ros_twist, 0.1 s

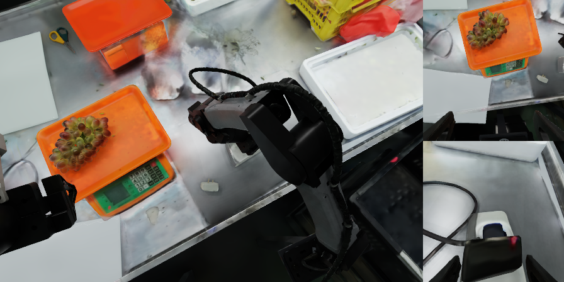R 344 -215 57, -3 -76 -65, -99 -8 14, 74. L 274 233 375, 43 -3 -90, -7 -100 -1, 89. Camera 137 26 729, 33 -14 -93, -39 -92 0

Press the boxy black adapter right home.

right_twist: {linear: {x: 0.000, y: 0.014, z: 0.096}, angular: {x: 0.07, y: 0.13, z: 0.19}}
right_gripper: {position: 0.074}
left_twist: {linear: {x: -0.010, y: -0.192, z: -0.172}, angular: {x: 0.10, y: 0.42, z: -0.46}}
left_gripper: {position: 0.086}
